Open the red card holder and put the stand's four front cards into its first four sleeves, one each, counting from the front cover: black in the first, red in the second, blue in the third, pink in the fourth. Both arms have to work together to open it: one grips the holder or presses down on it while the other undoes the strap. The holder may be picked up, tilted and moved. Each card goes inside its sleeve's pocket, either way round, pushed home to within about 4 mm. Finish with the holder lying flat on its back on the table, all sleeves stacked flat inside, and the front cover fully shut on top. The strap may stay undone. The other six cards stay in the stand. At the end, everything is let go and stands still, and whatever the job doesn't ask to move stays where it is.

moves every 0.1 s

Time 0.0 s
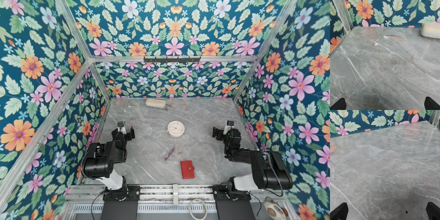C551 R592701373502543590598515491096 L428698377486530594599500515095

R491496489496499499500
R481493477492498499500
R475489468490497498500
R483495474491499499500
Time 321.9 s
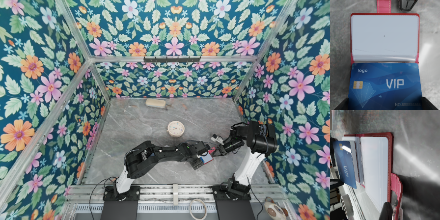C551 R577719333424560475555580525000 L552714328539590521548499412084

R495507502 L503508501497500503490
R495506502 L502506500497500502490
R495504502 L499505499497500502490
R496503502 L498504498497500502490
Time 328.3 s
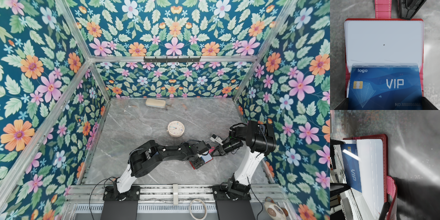C551 R576720334423559476554580524000 L554718330539590520549498413084

L496499498499500502490
L496499498
L496499498
L496499498
L496499498
L496499498
L496499498
L497499499
L498498499
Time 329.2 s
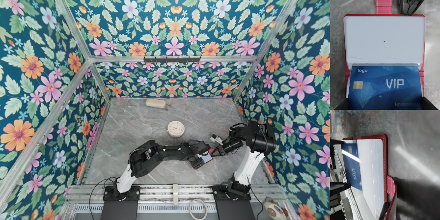C551 R576720334423559476554580524000 L553718329537591520550498413084

L499498500
L500497500
L500497500
L500497500
L500497500
L501498501
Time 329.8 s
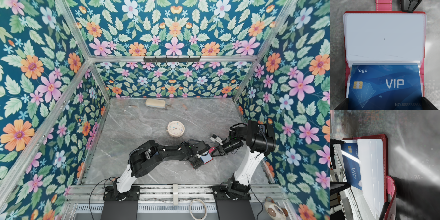C551 R576720334423559476554580524000 L553718329537591519550498413084

L502498501
L502498501
L502498501
L503497502
L504497502501500498490
L505497502
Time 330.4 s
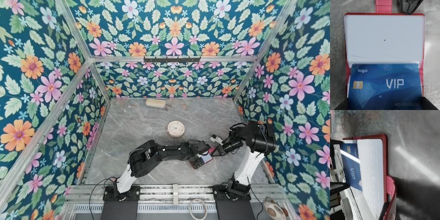C551 R576720334423559476554580524000 L553718329537591519550498413084

L505498502501500497490
L506497503502500497490
L507497503502500496490
L506497503502500497490
L506497502501500497490
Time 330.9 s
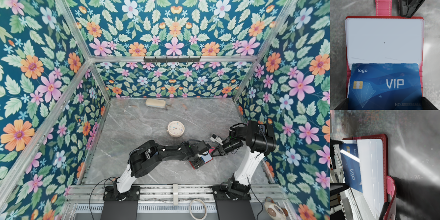C551 R576720334423559476554580524000 L554717330538590520550498413084

L505498502
L505498501
L505498502
L504498502
L504498502
L504498502
L504498501
L503499501
L503499501
L503499501
L503499501
L502499501
L502499501
L502499501
hold
L502499501
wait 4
L503501502503500495490
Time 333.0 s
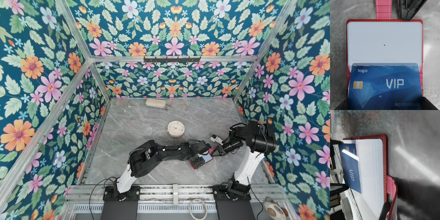C551 R576720334423559476554580524000 L554717330539590520550498413084

L505503503505500491490
L507504504506500490490
L509502505505500490490
L511502505504500491490
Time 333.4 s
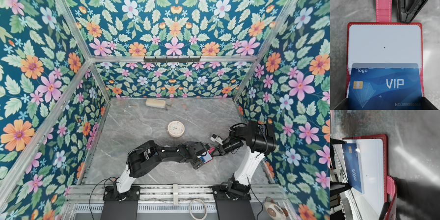C551 R576720334423559477555580524000 L555718330546586524549498413084

L512502505504500492490
R498500498 L514502507504500492490
R498500498 L515502508504500491490
R498500498 L517502508505500490490
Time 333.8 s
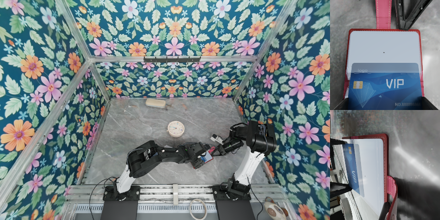C551 R577720334423560477555580524000 L558717332552581527549498413084

R497500498 L516504508504499491490
R497500498 L509512504503500494490
R497500498 L501520500502500497490
R497500498 L496525497502500497490
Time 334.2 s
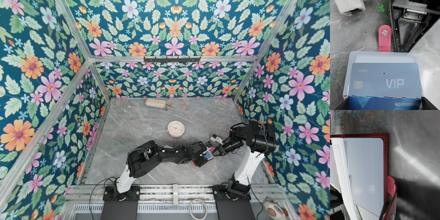C551 R576720334423560477555580524000 L562712335562572533549497413084

R497500498 L495525496502500495490
R498500498 L495523496503500494490
R498500498 L496520497504500493490
R500495501499498500514 L497517497504501493490
